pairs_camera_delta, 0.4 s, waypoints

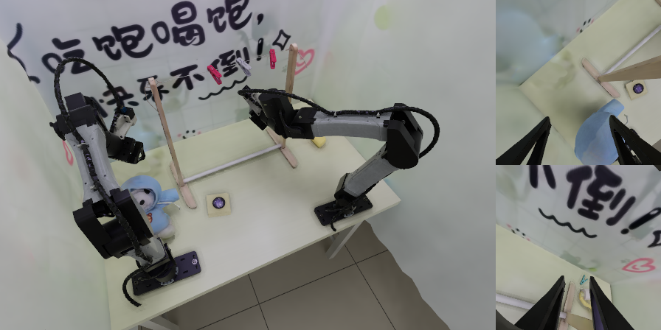R 29 -204 925, -38 -50 78, 68 -72 -13, 37. L -349 -34 812, 9 19 98, 97 22 -13, 79. Camera 878, 0 -58 -81

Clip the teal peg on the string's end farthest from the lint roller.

R: position x=+10 y=-12 z=+73 rotation rx=-6.5 ry=+7.4 rz=+31.4 grip=-1 | L: position x=+0 y=+0 z=+0 rotation rx=+0.0 ry=-0.1 rz=+0.0 grip=+1
